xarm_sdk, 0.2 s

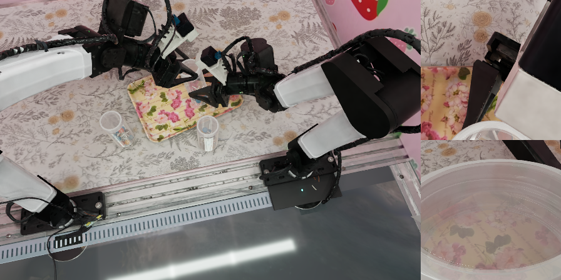R 245 -77 99, 33 88 -34, 93 -37 -7, 55. L 255 -63 165, 5 -78 -62, -98 -16 13, 55. Camera -146 -33 710, 35 -8 -93, -20 -98 1
right.set_servo_cartesian([244.9, -76.6, 98.5, -168.3, -69.8, 57.1])
right.set_gripper_position(494)
left.set_servo_cartesian([255.4, -63.1, 164.7, 167.7, -50.6, -70.9])
left.set_gripper_position(493)

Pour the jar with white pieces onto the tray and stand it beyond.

right.set_servo_cartesian([258.2, -81.4, 114.1, -178.3, -73.2, 55.0])
right.set_gripper_position(361)
left.set_servo_cartesian([262.1, -61.5, 175.0, 166.7, -49.2, -55.4])
left.set_gripper_position(361)
